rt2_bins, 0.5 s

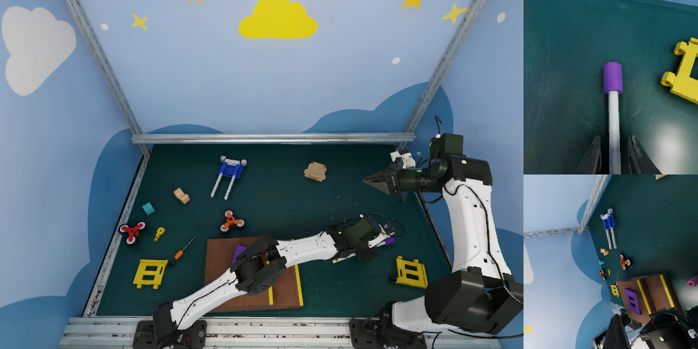R 317 -241 317, 42 73 -53, -30 -44 -85, 0. L 261 -329 20, 25 -68 -69, -94 -34 0, 23. Camera -126 36 892, 63 1 -78, 0 -100 -1

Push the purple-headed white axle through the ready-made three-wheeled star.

0 128 128 128 128 128 128 255 128 128 128 128 128 128 192
